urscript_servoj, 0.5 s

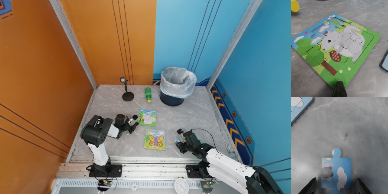R joints 34 50 10 -17 2 4, 177 -194 15, 47 27 -84, 49 -87 0, 54. L joints -15 105 26 41 34 25, 326 122 17, 49 -71 -51, -83 -56 -1, 0. Camera -122 48 897, 64 1 -77, 1 -100 -1
servoj([0.5856, 0.8722, 0.1737, -0.2936, 0.0354, 0.0646]) # right
rq_move(108) # right
servoj([-0.2568, 1.8334, 0.4504, 0.7208, 0.5955, 0.4371]) # left
rq_move(255) # left

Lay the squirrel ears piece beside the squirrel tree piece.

servoj([0.5832, 0.8809, 0.1705, -0.2724, 0.0343, 0.0616]) # right
rq_move(104) # right
servoj([-0.2572, 1.8399, 0.4434, 0.6712, 0.5751, 0.4324]) # left
